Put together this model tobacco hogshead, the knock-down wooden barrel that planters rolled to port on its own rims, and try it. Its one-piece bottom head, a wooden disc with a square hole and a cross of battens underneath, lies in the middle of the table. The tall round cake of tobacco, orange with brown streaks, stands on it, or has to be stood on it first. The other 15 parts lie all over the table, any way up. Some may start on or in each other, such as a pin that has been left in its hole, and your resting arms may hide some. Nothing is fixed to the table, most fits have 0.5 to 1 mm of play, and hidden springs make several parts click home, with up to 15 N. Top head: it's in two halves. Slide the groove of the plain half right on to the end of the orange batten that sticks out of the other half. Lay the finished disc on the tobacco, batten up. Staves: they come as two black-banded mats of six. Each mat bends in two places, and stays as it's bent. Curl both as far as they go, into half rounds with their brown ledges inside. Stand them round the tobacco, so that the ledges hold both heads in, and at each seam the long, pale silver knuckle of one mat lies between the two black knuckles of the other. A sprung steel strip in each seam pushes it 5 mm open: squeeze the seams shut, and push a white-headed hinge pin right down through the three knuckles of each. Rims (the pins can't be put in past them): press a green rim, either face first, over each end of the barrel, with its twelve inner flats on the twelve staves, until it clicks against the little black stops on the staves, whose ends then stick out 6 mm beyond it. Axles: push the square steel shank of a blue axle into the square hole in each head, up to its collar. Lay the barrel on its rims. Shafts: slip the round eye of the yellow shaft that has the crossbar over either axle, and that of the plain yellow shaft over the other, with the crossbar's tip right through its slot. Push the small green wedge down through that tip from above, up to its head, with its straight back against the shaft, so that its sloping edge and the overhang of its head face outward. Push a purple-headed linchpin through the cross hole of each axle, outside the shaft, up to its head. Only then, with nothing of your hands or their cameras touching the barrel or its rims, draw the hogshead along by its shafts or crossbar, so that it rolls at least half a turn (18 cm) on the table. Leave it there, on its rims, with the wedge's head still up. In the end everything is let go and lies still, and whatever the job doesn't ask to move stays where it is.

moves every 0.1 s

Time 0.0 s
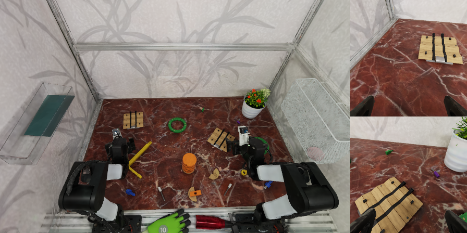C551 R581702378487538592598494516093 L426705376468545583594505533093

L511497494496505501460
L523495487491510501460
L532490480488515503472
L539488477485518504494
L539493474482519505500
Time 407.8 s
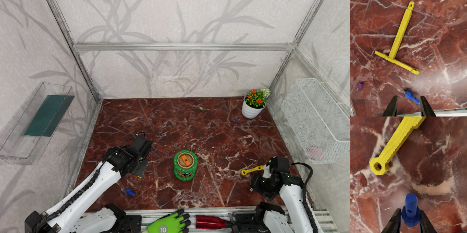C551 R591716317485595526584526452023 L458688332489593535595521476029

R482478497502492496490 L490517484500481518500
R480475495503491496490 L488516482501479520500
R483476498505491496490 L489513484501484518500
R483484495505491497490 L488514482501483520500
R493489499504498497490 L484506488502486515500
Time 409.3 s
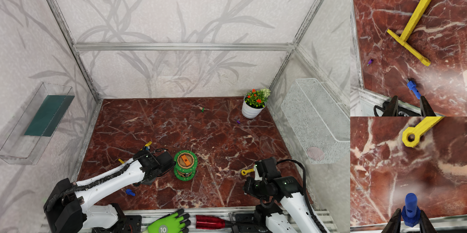C551 R582711312484595526591524467023 L456694324458586530590544498029

R499499502
R499499502
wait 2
R497511500500496500490 L505507492499496506500
R495522498500493500490 L509513485499491512500
R496527497500494500490 L511517479499487517500
R497528494498495499490 L510516479501483517500
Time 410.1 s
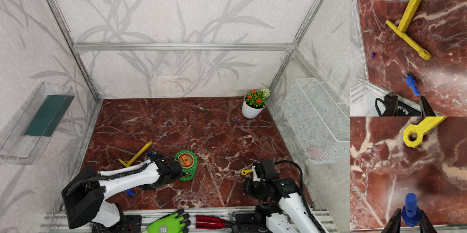C551 R581715313484595526592524469023 L459700320444579524581558498029

R498520497499497500490 L507513480504480516500
R499516499 L505514479504479516500
R499514497 L494517479503479516500
R500513495498498499490 L485519481501480515500
R500511494498498499490 L486511485501484510500
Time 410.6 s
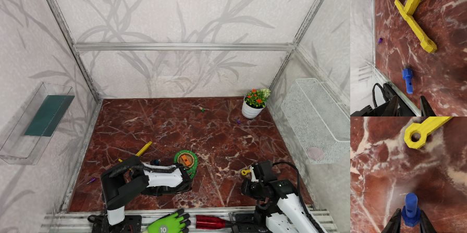C551 R581717314483594528592525471023 L459708315424564515565574514029

R501510493497498499490 L489505488500489506500
R500510493497498500514 L494500491500492502500
R500510493497498500512 L495499492499494501500
R500509493497498499510 L495498492498495501500
R500505496 L496498492498495501500
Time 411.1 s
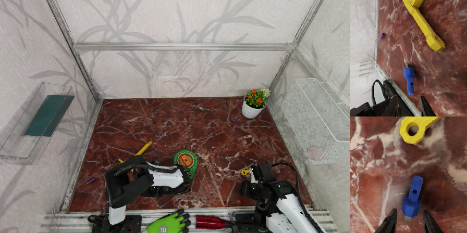C551 R581719313483595526593524472034 L457709313422562512563575518029

R500502498 L497498494498496501500
L497498495498497502500
R502491497499498500500 L497497497499498502500
R504482496499497499500 L497497498
R504479495497490496500 L498498499
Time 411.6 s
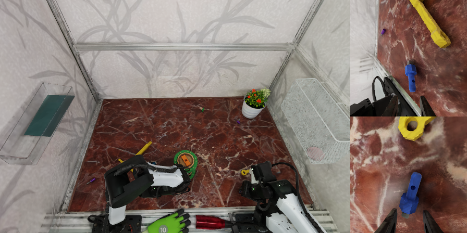C551 R581718312484596524594522474034 L457709312422562509562576520029

R503478498496484495500
R503483497494479493500
R503487495492476493500
R503486496493475493500
R503485497493474494500
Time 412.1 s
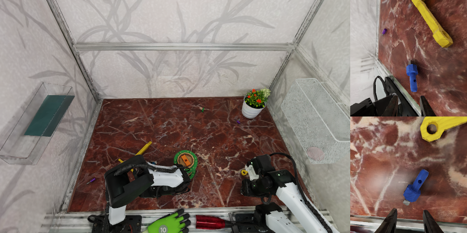C551 R582714311486598512599514498034 L456708312421561508562576520029

R503485498494474495500
R504485498493474495500
R504485497493474496500
R504485497492474497500
R503486497491474498500
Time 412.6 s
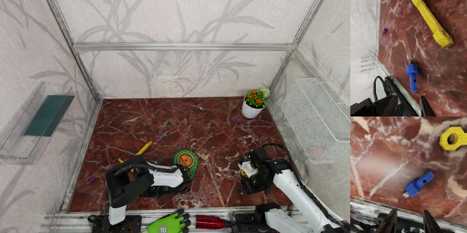C551 R582710312489599500595510529034 L456708312421561508561576520029

R504486498490474498500
R504487499490474499504
R504487498490474499500
R504488498490474500500
R503488499489474501500
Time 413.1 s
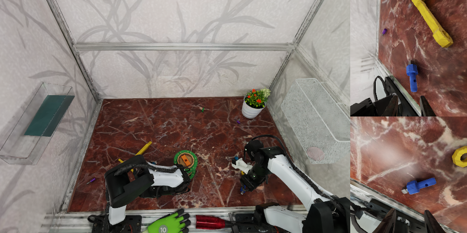C551 R582708314492599486581514557038 L456708312421561508561576520029

R503489499488474502500
R503490499488474503500
R503490498488475504500
R503490497487475504500
R504490497486475505500
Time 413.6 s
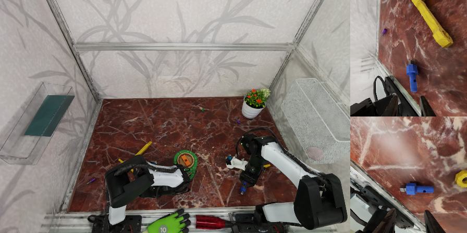C551 R581708318495596473559525577038 L456708312421561508561576520029

R504490497485475506500
R504490496485475507500
R504490495485476507500
R504490494484476508500
R504490494483476508500
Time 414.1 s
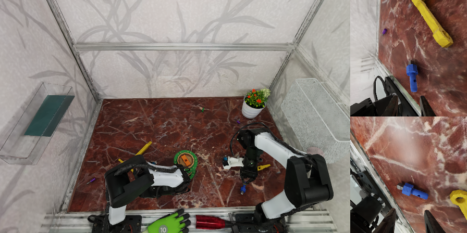C551 R581708321497592460531539587038 L456708312421561508561576520029

R504489494483477509500
R504489493483477510500
R504488492482477511500
R505488491481478511500
R505488491480478511500
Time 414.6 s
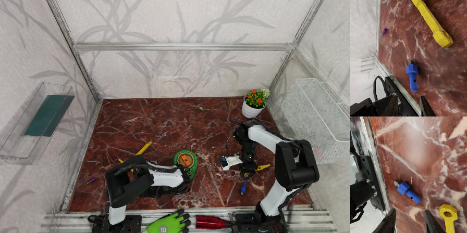C551 R581710325499586449500551586038 L456708312421561508561576520029

R505488490480478512500
R505487490480479513500
R505487490479479514500
R505487489480480514500
R505487489480480515500
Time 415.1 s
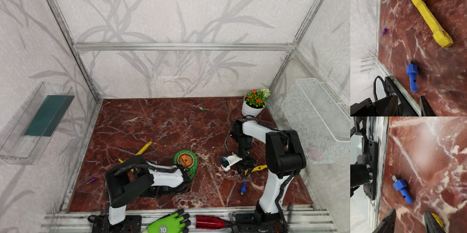C551 R580712328501578438469559574038 L456708312421561508561576520029

R505487485481481514500
R505488484481483514500
R506486483483488510500
R505484484485493505500
R505482485488497502500
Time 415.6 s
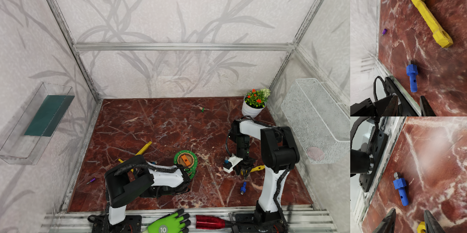C551 R581714328502573432449559563038 L456708312421561509561576520029

R505481485488498500500
R505481484488499499500
R505481484488500499500
R505482485489500498500
R504484486490500498500
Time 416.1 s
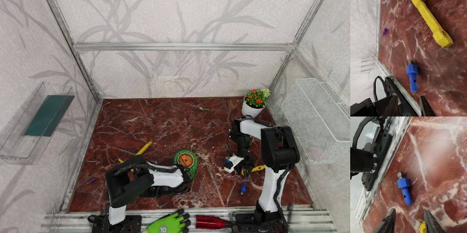C551 R581713327502572431448560561038 L456708312421561509561576520029

R503486486491500498500
R502486486491500499500
R502486486491500499500
R502486486491500499500
R502486486491500499500
R502486486491500499500
R502486486491500499500
R502486486491500499500
R502486486491500499500
R502486486491500499500
R502486486491500499500
R502486486491500499500
R502486486491500499500
R501486486491500499500
R501486486491500498500
R501486486491500498500
R501486486491500498500
R501486486491500499500
R502486486491500499500
R502486486492500499500
R501486486492500499500
R501486486492500499500
R502486487492500499500
R502486487492501498500 L495508499499499501509
R502486487492501498500 L491514498499497503509
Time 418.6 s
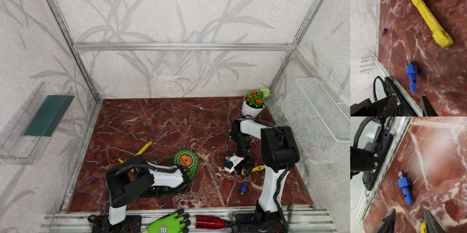C551 R581713327502572430448560560038 L456709311421560508561577519035

R502486487492500499500 L488518498499496503505
R502486486491500499500 L490517499500496502500
R502486486491500499500 L495511500
R501486487492500499500 L496509501
R501486487492500499500 L495507502
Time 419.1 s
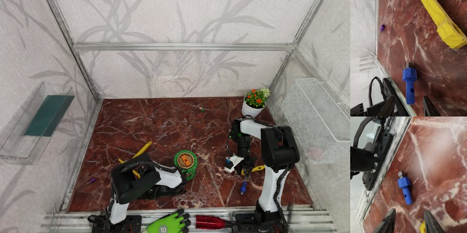C551 R581713327502572430448560560038 L452714311419558505558579520038

R502486486491500499500 L493507502
R502486487491500499500 L493506502501498500500
R502486486491500499500 L494506502
R501486487492500499500 L493506502
R501486486491500499500 L494505501
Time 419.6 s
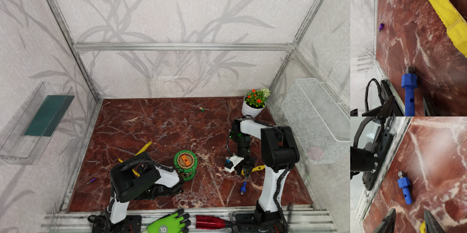C551 R581713327502572430448560560038 L449716311418557504557579522038

R502486486491500499500 L497503501
R502486487491500499500 L499502502
R502486486491500499500 L500501501
R502486486491500499500
R501486486491500499500 L499500501499500500462
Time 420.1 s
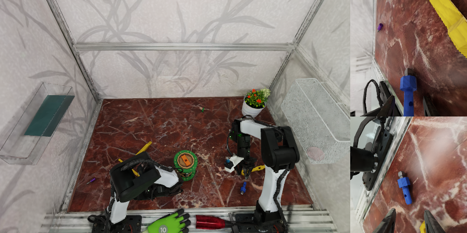C551 R581713327502572430448560560038 L449717311419558504557579522027

R501486486491500499500 L499500501499500500462
R502486487491500499500 L500500500500500500483
R502486487491500499500 L500500500500500500489
R502486487491500499500 L500500500500501500489
R502486486491500499500 L500500500500500500489
R501486487492500499500
R502486486492500499500
R502486486491500499500
R502486487492500499500
R501486487492500499500
R501486486491500499500
R502486486491500499500
R502486486491500499500
R502486486491500499500
R502486486491500499500
R502486486491500499500
R502486486491500499500
R502486486491500499500
R502486486491500499500
R502486486491500499500
R502486486491500499500
R502486486491500499500
R502486486491500499500
R501486486492500499500
R502486486491500499500
R502486486491500499500
R502486487492500499500
R501486486491500499500
R501486486491500498500
R502486486491500498500
R502485486493506494500 L503487500500498498490
R502484485495512490500 L504475501500497495490
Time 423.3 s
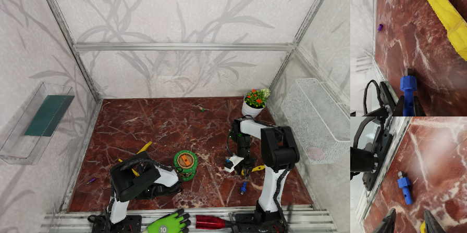C551 R581712327502571430450561561038 L449716312419559504558578522012

R502483484496518486500 L510463503500492489490
R502483484498521484500 L513456503499487485490
R501484486499523483500 L519458504497485483490
R500486487499524483500 L523462503494484483490
R500488488500524483500 L527468503493485483490
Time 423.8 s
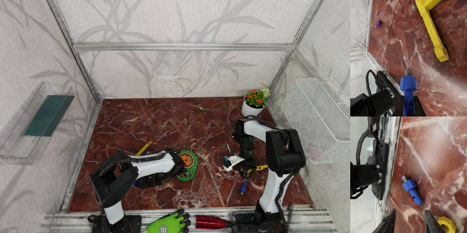C551 R582709324498574432476565572038 L458704317434575495569563536012

R500490489501525484500 L530471504494485482490
R499491491501525484500 L532473504494485481490
R499493493502525484500 L533475504494484480490
R499495495503525484500 L533476503494484479490
R499496496504526485500 L532477502494485479490
